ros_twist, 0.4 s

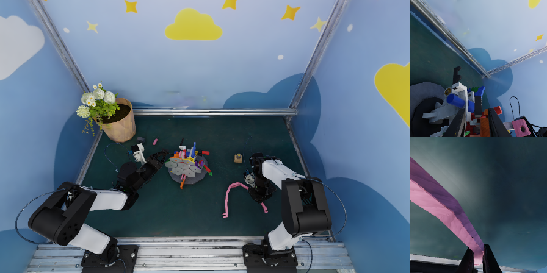R 205 -305 43, -17 -14 -98, 44 -90 5, 8. L 363 123 179, 84 -54 -5, -20 -41 89, 27. Camera -122 -54 889, 63 0 -77, 0 -100 0

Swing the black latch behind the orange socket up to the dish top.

right_twist: {linear: {x: 0.000, y: 0.000, z: 0.000}, angular: {x: 0.00, y: 0.00, z: 0.00}}
right_gripper: {position: 0.000}
left_twist: {linear: {x: -0.001, y: 0.002, z: 0.000}, angular: {x: 0.00, y: 0.00, z: 0.00}}
left_gripper: {position: 0.027}
